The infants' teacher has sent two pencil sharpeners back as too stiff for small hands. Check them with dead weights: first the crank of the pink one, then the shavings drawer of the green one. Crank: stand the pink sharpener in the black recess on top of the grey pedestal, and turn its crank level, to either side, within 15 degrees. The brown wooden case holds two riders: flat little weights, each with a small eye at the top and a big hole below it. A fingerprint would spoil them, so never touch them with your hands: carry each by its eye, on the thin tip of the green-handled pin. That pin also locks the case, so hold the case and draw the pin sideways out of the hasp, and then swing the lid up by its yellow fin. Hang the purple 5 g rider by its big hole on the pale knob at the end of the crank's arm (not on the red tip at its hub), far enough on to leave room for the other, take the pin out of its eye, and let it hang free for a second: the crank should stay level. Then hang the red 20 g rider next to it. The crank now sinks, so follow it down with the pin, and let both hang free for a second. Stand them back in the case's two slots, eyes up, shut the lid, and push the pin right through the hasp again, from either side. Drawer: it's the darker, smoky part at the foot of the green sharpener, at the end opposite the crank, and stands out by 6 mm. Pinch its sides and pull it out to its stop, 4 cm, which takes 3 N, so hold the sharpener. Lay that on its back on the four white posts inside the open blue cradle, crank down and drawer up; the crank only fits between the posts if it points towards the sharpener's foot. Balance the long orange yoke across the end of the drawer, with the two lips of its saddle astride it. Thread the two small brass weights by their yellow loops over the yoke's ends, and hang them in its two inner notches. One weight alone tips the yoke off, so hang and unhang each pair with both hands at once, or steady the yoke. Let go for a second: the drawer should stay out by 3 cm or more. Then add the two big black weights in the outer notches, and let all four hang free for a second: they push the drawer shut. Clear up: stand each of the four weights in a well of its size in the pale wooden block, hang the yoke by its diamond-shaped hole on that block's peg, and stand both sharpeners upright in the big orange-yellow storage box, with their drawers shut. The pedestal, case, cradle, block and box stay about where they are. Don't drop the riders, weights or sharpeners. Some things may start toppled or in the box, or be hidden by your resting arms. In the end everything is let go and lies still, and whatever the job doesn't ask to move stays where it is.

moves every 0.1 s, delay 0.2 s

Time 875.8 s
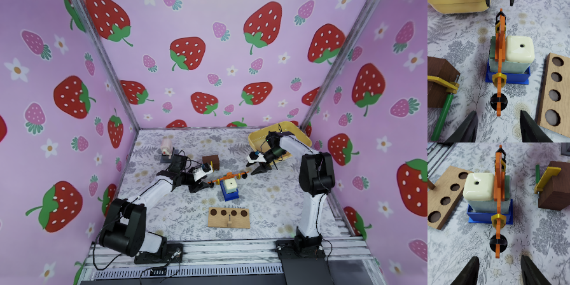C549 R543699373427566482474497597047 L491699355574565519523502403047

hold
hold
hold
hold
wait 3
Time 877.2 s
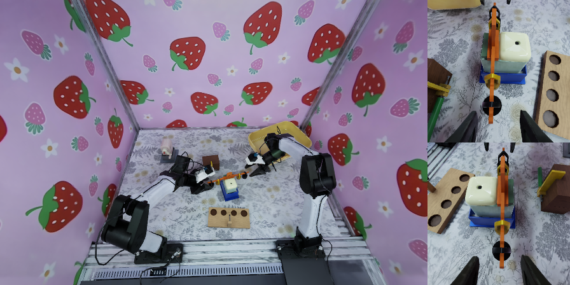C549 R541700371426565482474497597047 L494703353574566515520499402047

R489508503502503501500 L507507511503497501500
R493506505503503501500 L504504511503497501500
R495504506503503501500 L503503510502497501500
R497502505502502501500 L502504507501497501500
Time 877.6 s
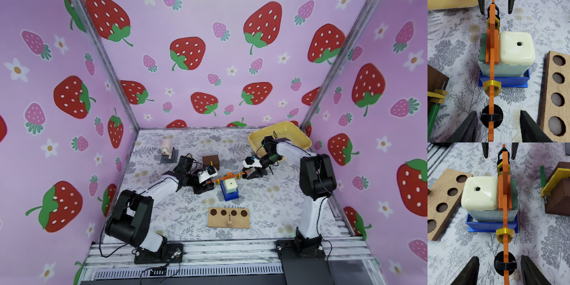C549 R537703369426565484476497597047 L496705355574565515519501402047

R498499504 L501505505500497502500
R498498503 L501506504500498502500
R498499502 L501507503499498502500
R498499502 L501507503
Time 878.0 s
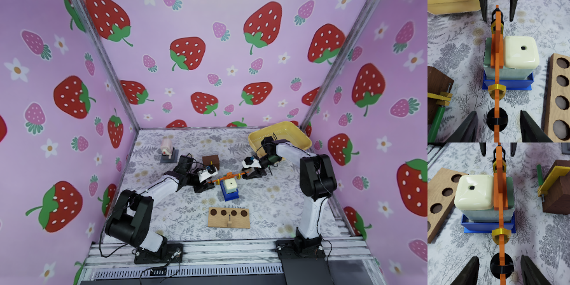C549 R537704370425564486478496598047 L497704356575564517520503402047

R499499501 L501507502
L501507502
L500505502
L500503501
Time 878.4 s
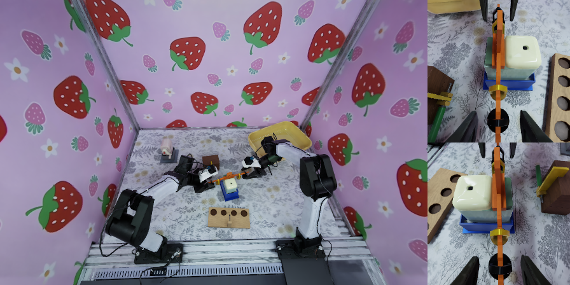C549 R537704371425564486479496598047 L497705357574565517521503402047

hold
hold
hold
R500499500500500500493 L500500500500500500493
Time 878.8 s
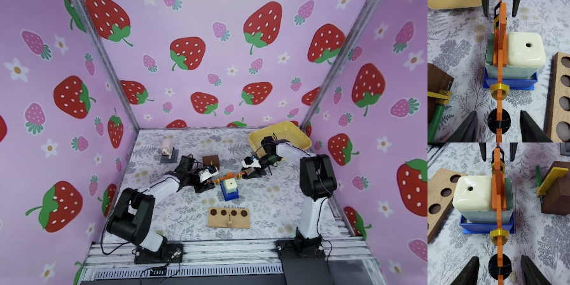C549 R537704371425564487479495598047 L497706357573566518522502402047

R500500500500500500493 L500500500500500500493
R500500500500500500486 L500500500500500500486
R500500500500500500486 L500500500500500500486
R500500500500500500486 L500500500500500500486
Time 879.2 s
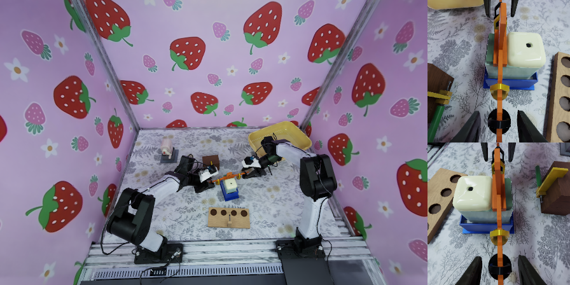C549 R537704371425564487479495598038 L497706357573566518522502402038

R500500500500500500486 L500500500500500500486
R500500500500500500486 L500500500500500500486
R500500500500500500487 L500500500500500500488
R500500500500500500493 L500500500500500500493
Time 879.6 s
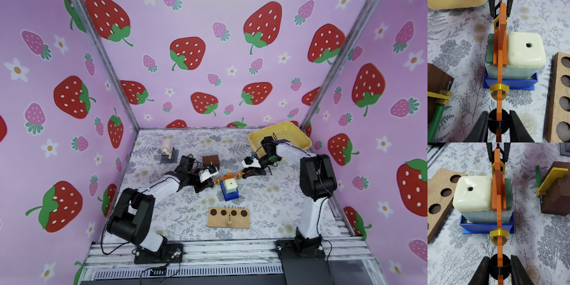C549 R537704371425564487479495598023 L497706357573566518522502402022

R499495503501499500493 L499495500500500499493
R499490507502498499493 L499489501500500498493
R500490503500498499490 L499490500
R501493498499497499490 L499490500
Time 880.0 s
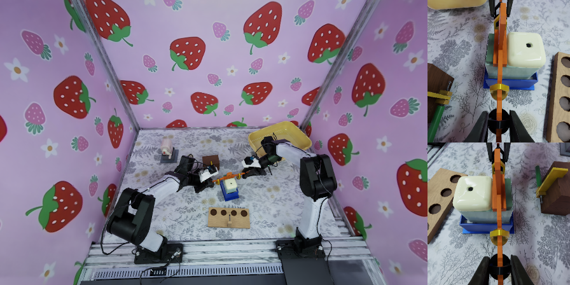C549 R536703371425564487479495598023 L497706357573566518522502402022

R502501494497497498490 L500490500
R502502495497498498490 L500489500
R501502498 L501489500
R501502500 L500489500
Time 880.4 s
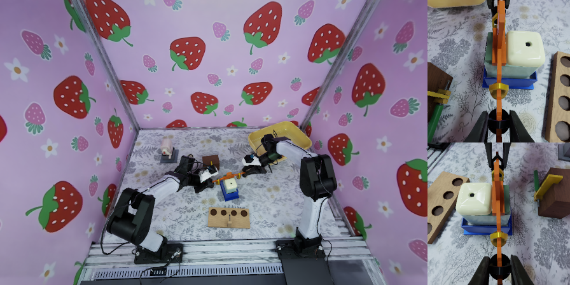C549 R536701371425564486477495597023 L497706357573566517522502402022

R501502501 L500489500
R501503501 L501489501
R501503501 L501490502
R502505500 L502492502
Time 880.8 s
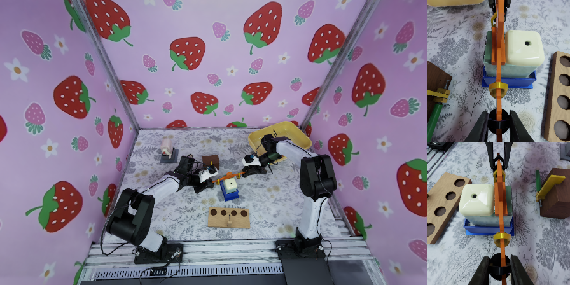C549 R536700370425564485477496597023 L497706356573567517522501402022

R501505500 L502493502
R501505500 L502494502
R501504500 L502496502
L501498502
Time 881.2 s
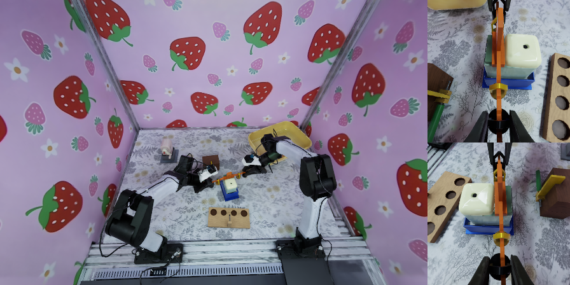C549 R536700371425565484476496597023 L497704356574566517522501402022

hold
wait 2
R504500503500499500490 L496500498499497501490
R508499506500498500490 L492498496498496501490
R507499506 L492499496498496501490
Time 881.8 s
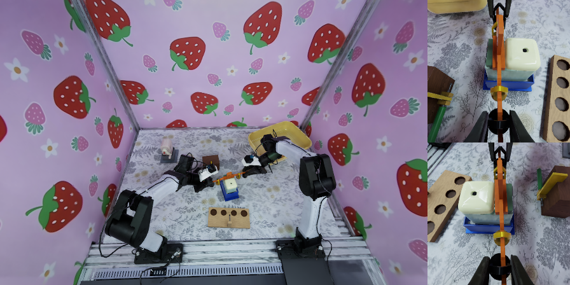C549 R536701370426565484476497597023 L497703357574565517521502402022

R506499503 L493503496498497502490
R506499500 L496508496497498502490
R505499500 L496509496497498503490
R504499501 L496509496497498503490
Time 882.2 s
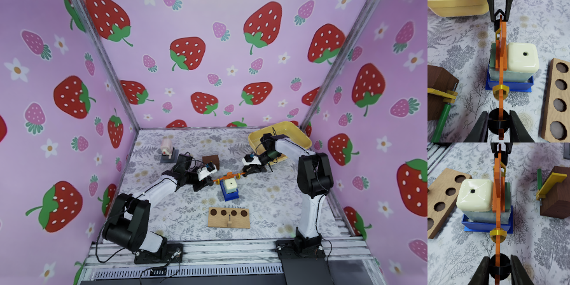C549 R537701372426565482473496596023 L496701357574564520524502403022

R504499501 L496509496498499503490
R503499501 L497508497498499502490
R502500501 L497507497
L498506498
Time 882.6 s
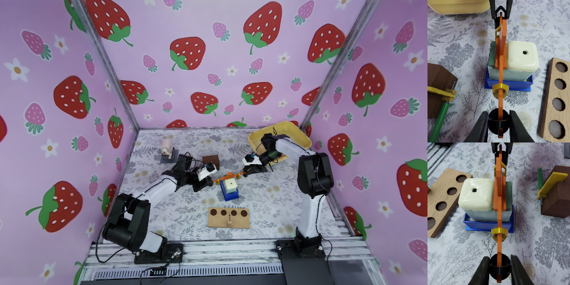C549 R538701372426565482473496596023 L496701356574565519524501403022

L499504499
L499502500
hold
hold
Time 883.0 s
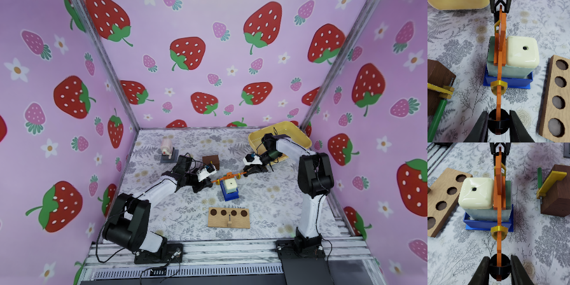C549 R538701372426565482474497596023 L495703356573566519525500403022

R502500501 L498501499
R504500501 L497500498
R508500502 L493500497
R510500503 L490499496
R512501503 L488497495
R513501502 L488497494
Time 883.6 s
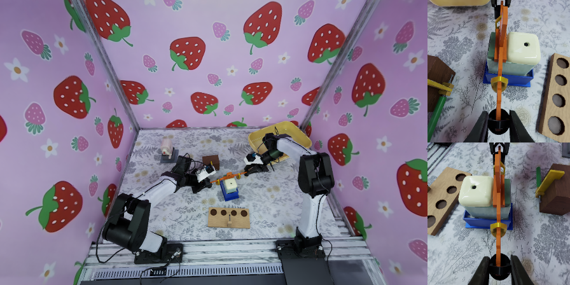C549 R540701373426565483474496597023 L494703355572566519526499404022

R511501500 L491497494501503499490
R508501499 L494497494501504499490
R504501498 L499497494501504498490
R502501497 L501496494501504498490
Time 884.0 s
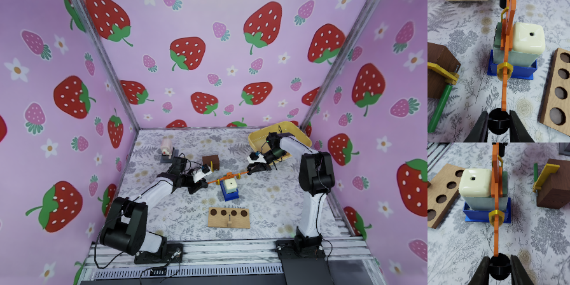C549 R543701374426565483475496597023 L489704355571567521529500404022

R501501498 L503495495501504498490
R501501498 L503495496501504497490
R500502498 L503495496501504497490
R500502498 L503494496501504497490
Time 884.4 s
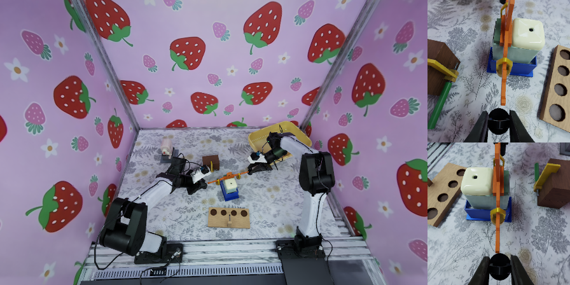C549 R544700374426565483474496596023 L488704355570568520528500404022

R501502498 L503495497501503498490
R500501498 L503496498
R500501499 L502498499
hold
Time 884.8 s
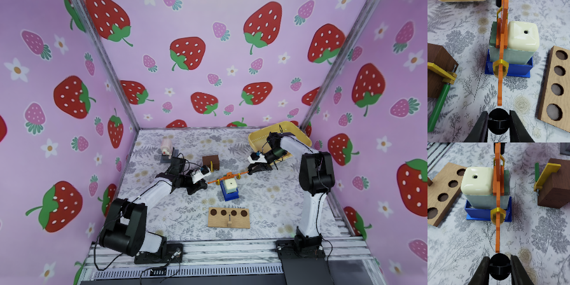C549 R544701374426565483474496596023 L489703354572567519526500403022

hold
hold
hold
hold
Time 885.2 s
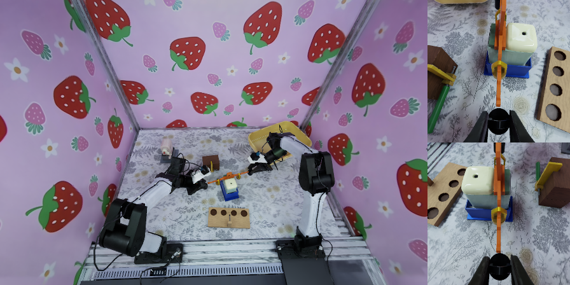C549 R544701374426565482474497596023 L489703354573566519525500403022

R503500501 L497500500
R506500501 L494500499
R515496496 L486499493
R522491492502500500490 L478499488
R527488479 L471498474499501502490
R529486465502499498490 L469497463498503502490
R522483448504498497490 L476497447496505504490
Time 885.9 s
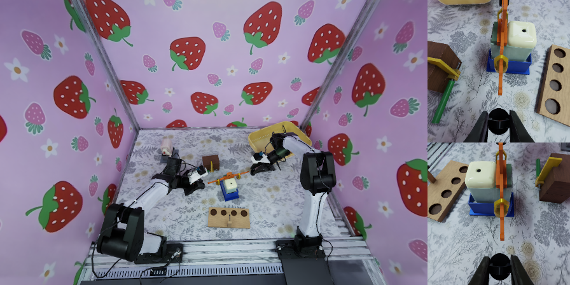C549 R549701373426565482475497597023 L484701352572566521527502404022

R515481439506498497490 L484498436495506505490
R502485428506497497490 L504503431494507505490
R492490426506496497490 L517507432493507505490
R483498429506497497490 L533522448490505507490
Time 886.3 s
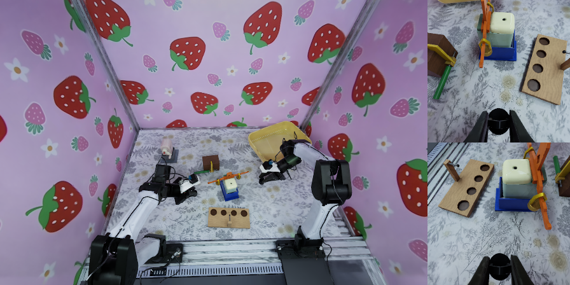C549 R556698356427566482475499597023 L477697339571567522524506403022

R475502433505498497490 L538534468487499510490
R467509446504501496490 L540540495490494510490
R461514458503503496490 L539539517495490509490
R457525479501505496490 L530532532500487506490
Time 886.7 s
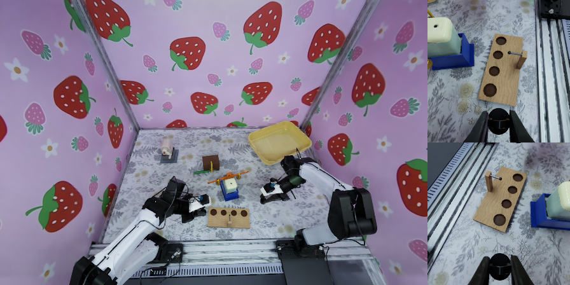C549 R551697330431569480469496595023 L489701318571571504506500400022

R455533496499508495490 L523527537503487502490
R463534515500511496490 L515516533507489498490
R469531527503512499490 L510511526508492497490
R478522531506510502490 L505507518507494498490
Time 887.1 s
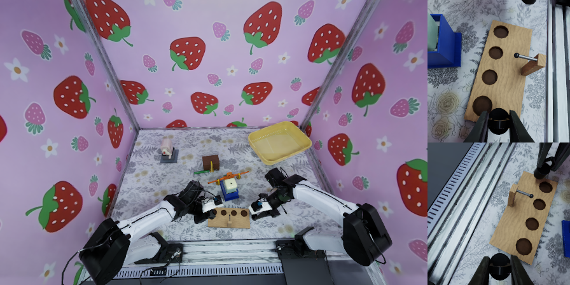C549 R539705317436573476465501594023 L498712321564576502511494401022

R481514529508507504490 L502506514505495499490
R486506522508504504490 L500506511503496500490
R489503515507502504490 L499506508502496501490
R492501509505501503490 L498506507501496502490
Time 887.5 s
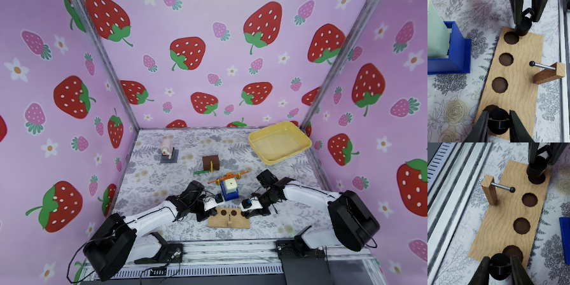C549 R534713323436575481473501596023 L500714325567574507513498401022

R494500506504501503490 L498506507501496502490
R495499505503501503490 L498506507501496502490
R495499504503501502490 L498506506501496502490
R495499503503500502490 L498504505501497502490
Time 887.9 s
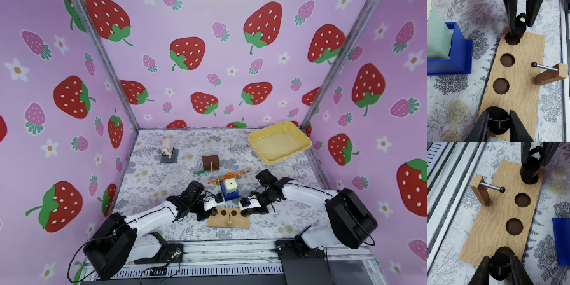C549 R533714325436575483474500597023 L500714325567574508513499401022

R496499502503500502490 L499502503
R497499502
R499499501
R499498501
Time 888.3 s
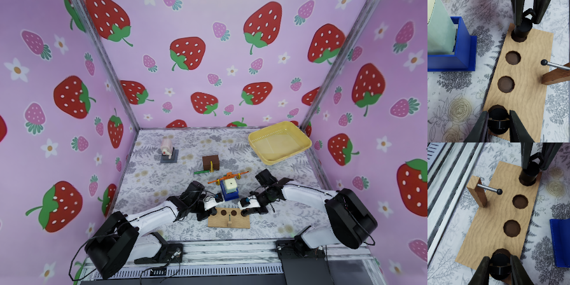C549 R532714326435574485475498597023 L499715326566575511516500401022

R499498500
R500498500
hold
hold
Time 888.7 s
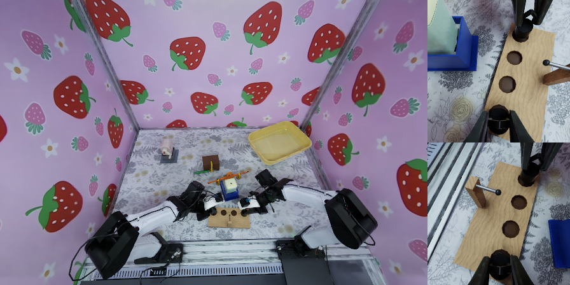C549 R532714326434574485475497597023 L499715327565575511517500401022

hold
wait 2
R500504500 L500504500
R500508501 L499508500
R500508501 L499508500
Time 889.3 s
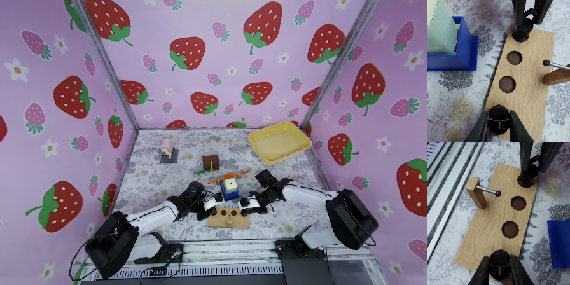C549 R532714326434574486475496597023 L499716327565575511517500401022

R500507501 L500504499
R500505502
R500505501
R500505501
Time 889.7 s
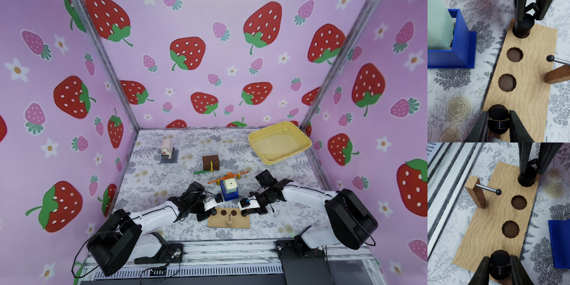C549 R532715326434574486475496597023 L499718326565575511517500401022

R500505501
R500504501
R500502501
hold
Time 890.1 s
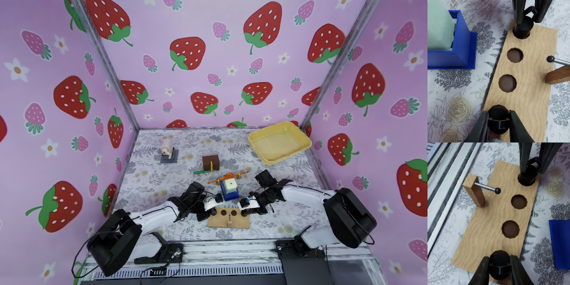C549 R532715326434574486475496597023 L499718327565575511517500401022

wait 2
R499502499 L502501500
R497504498 L504503500
R498504499 L503503500
R498502499 L502503500
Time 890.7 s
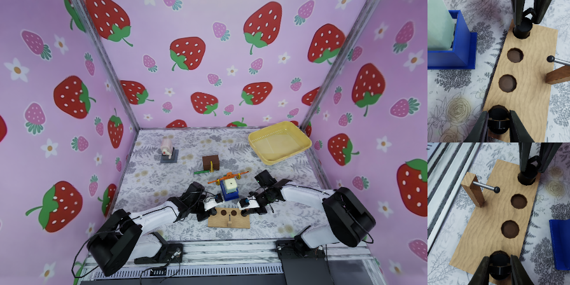C549 R532716326434574486475496597023 L499718327565575511517500401022

R498500499 L501502499
R498500499
R499500498
R499500498
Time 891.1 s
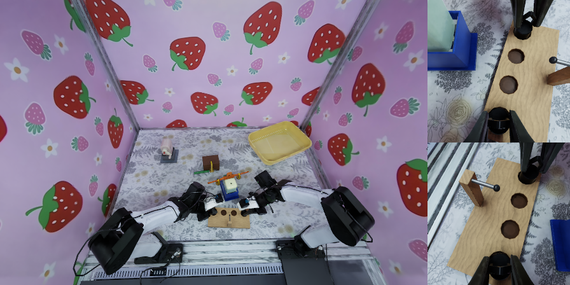C549 R531717326434574486474496597023 L500718327566575512517500401022

hold
hold
hold
hold
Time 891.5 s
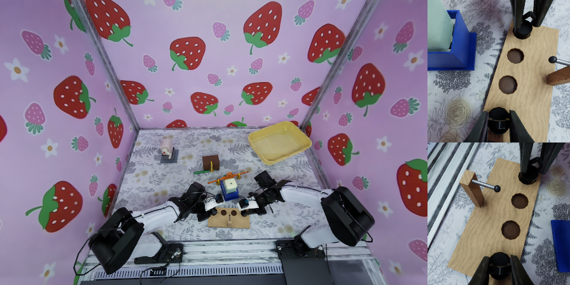C549 R531717326434574486475496597023 L500718327565575511517500401022

R499499500501500501514 L500500500499500500514
R499499500501500501511 L500500500499500500512
R499499500501500501508 L500500500500500500508
hold
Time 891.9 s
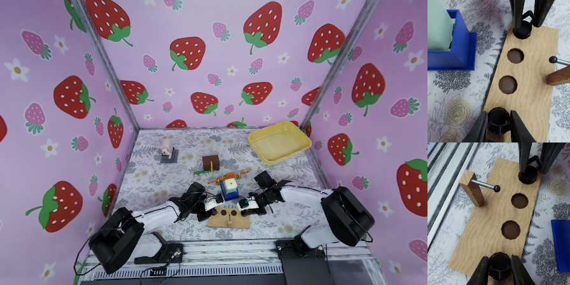C549 R531717326434574486475496597029 L500718327565575511517500401029

hold
hold
hold
hold
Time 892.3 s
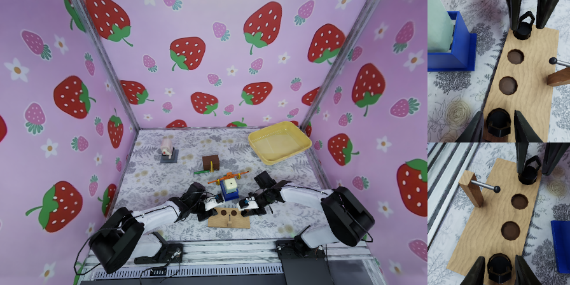C549 R531717326434574486475495597033 L500718327566575511517500401033

hold
hold
R501487508502501502500 L499487505502499498500
R502475516505503504500 L498474511504497495500
R507466517505502504512 L493462510504498495513
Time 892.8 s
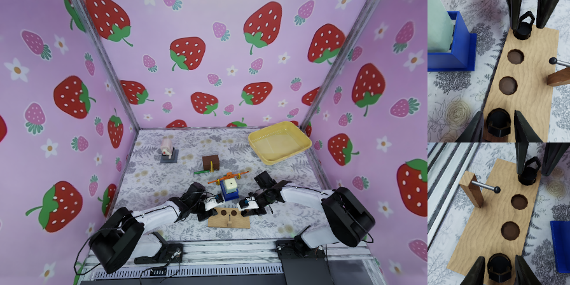C549 R531717326434574487475495597033 L500718327566575511517500401033

R511462515504501503512 L490454508504498496513
R515456509502499501507 L487448505503499498507
R517451505 L484446501
R515448509496497499500 L484450510498500502500
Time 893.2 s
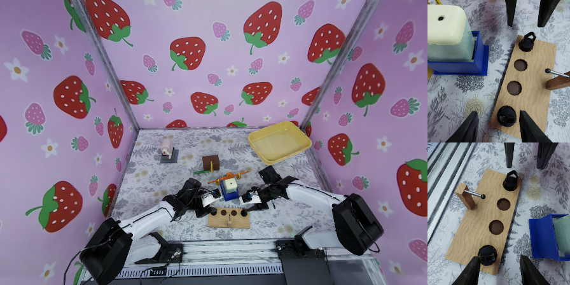C549 R533707332431572494479488597045 L498708330569571517521504402046

R513449512493497498500 L486454517495500503500
R512452522492496498500 L488464530495500503500
R512456528492496498500 L489471539496500502500
R513465539493496498500 L493486544498500501500
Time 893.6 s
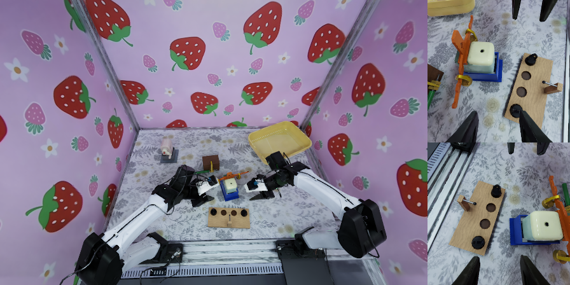C549 R536689339430571496479486597045 L495690338569569521525505403046

R513472545494496499500 L497496546500501499500
R513489549494496499500 L507516530500504500500
R512502550494496500500 L514530518499505500500
R508518543495496500500 L519529510502505500500
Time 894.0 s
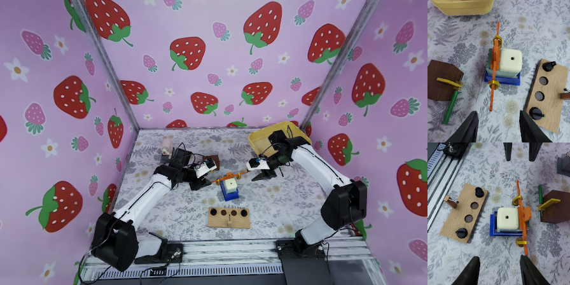C549 R539677357431572494479487597045 L493687353567571521529501404046

R504528538496496501500 L520527508503504499500
R494538517495495501500 L515518507503502498500
R486543503495494500500 L510511508504500498500
R483539496496495500500 L506504507503500499500
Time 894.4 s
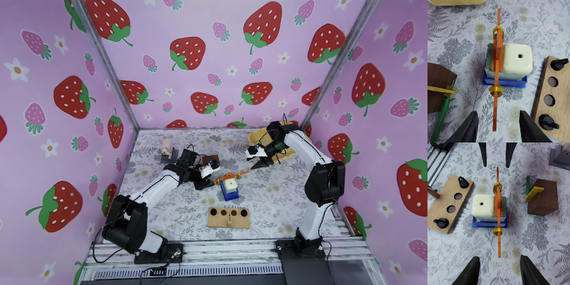C549 R540683372432572490477491597045 L497697355567573516525499403046

R481535495498496501500 L504502505
R485527499 L502502503
R491521501 L501501503
R495513503 L501500503
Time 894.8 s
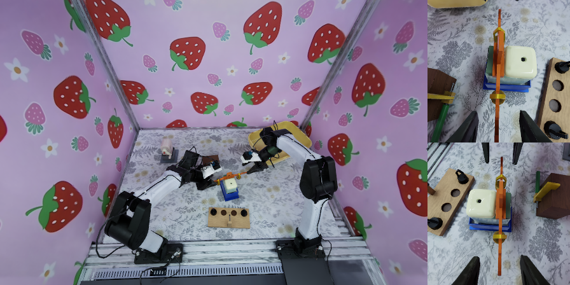C549 R536693370432572485472494596045 L499699356568572517524500403046

R496510502 L500500502
R497508500497500500500
R497508498496500500500
R498508497495500500500
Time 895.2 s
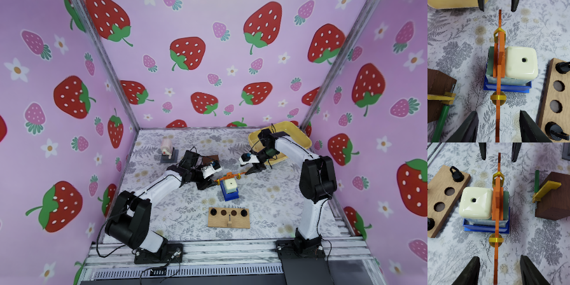C549 R535695372432572487472491596045 L499699357568571517524500403046

R498508497495500500500
R499507497496500500500
R499504497
R500501498
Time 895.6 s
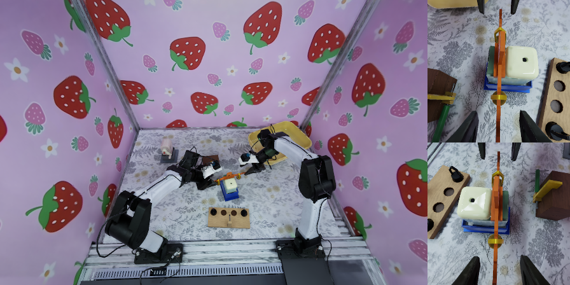C549 R534697372432572486473493596045 L499699357568572517524501403046

R500500498
hold
hold
hold
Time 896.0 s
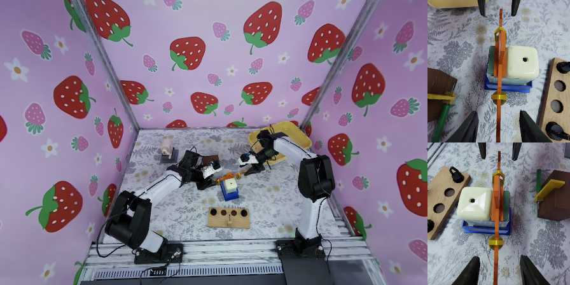C549 R534697371432571485472494596045 L499699357568572518524501403046

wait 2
R499502499 L502501501
R498503499 L503502501
R496506498499500499500 L506504502500501499500
R493508499499501499500 L509504503
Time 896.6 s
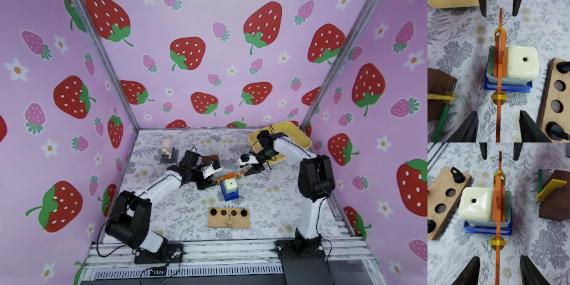C549 R534698371432571484472495596045 L499699357567572517524501403046

R490511499499501499500 L512507505500501498500
R489513500499502500500 L514509505499501498500
R489513501 L513509506
R490511503500502500500 L511509505499501498500
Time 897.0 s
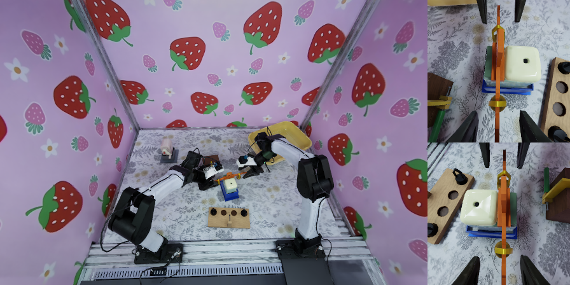C549 R532700368433572481472499596045 L501702357568572516523500403046

R492507505 L509505504
R493504506 L507503503
R496501506 L505499502
R497500505 L503498501
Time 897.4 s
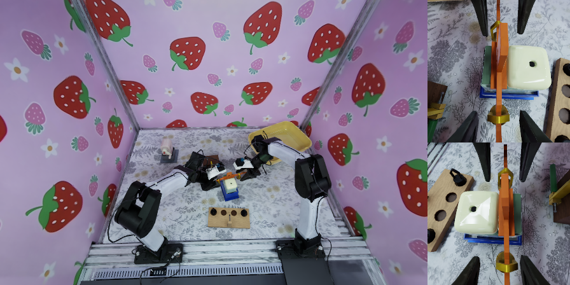C549 R529704367433572480473502596045 L504706358568572514522498402046

R498500504 L502499501
R499500504 L502499500
R499500504
R499499504
